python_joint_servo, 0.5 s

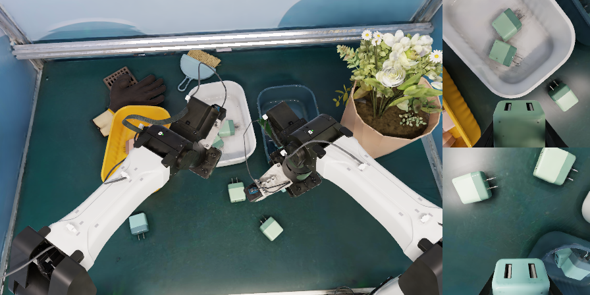R joints 32 102 84 -71 0 -85, 280 -130 128, 2 1 -100, 90 44 2, 41. L joints -35 106 87 -51 -1 -1, 345 61 134, 29 -19 -94, -56 -83 0, 42. Camera 73 20 847, 38 0 -92, -5 -100 -2
right.servo_j([0.559, 1.779, 1.472, -1.243, -0.002, -1.477])
right.gripper.move(0.041)
left.servo_j([-0.608, 1.858, 1.525, -0.894, -0.012, -0.016])
left.gripper.move(0.042)

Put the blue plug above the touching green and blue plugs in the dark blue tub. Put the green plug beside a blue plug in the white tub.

right.servo_j([0.477, 1.886, 1.568, -1.310, -0.030, -1.205])
right.gripper.move(0.026)
left.servo_j([-0.550, 2.099, 1.812, -0.889, -0.038, -0.052])
left.gripper.move(0.025)
